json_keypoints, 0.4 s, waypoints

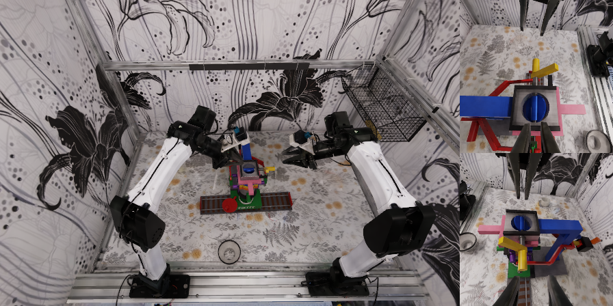R 331 -133 317, 14 87 -47, 99 -7 15, 31. L 318 26 317, 3 -78 -62, -100 -6 3, 12. Camera -129 58 897, 64 0 -77, -1 -100 -1
{"right": {"points": [315.2, -237.7, 373.3, 306.5, -131.5, 312.7, 356.4, -135.0, 320.5]}, "left": {"points": [314.5, 119.9, 392.2, 302.2, 25.1, 317.9, 333.8, 27.1, 316.9]}}

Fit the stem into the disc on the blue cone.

{"right": {"points": [321.1, -251.8, 334.9, 299.7, -141.7, 284.9, 351.2, -140.7, 292.2]}, "left": {"points": [315.7, 120.0, 392.2, 303.2, 25.2, 317.9, 335.0, 27.3, 316.7]}}
